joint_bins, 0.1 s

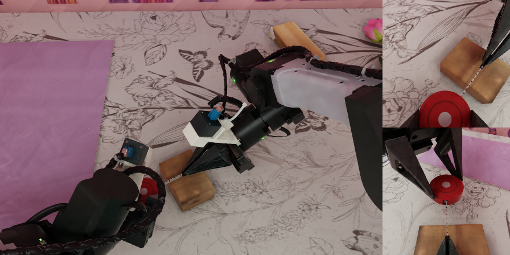R joints 28 137 97 -54 -67 -94, 313 34 63, -44 81 -39, 88 48 0, 2. L joints -44 78 24 9 -16 -15, 267 110 65, 68 -28 -67, -38 -93 0, 50. Camera -3 -1 703, 53 5 -85, 2 -100 -4

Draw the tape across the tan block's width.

122 133 135 115 130 115 0 128 128 128 128 128 128 25
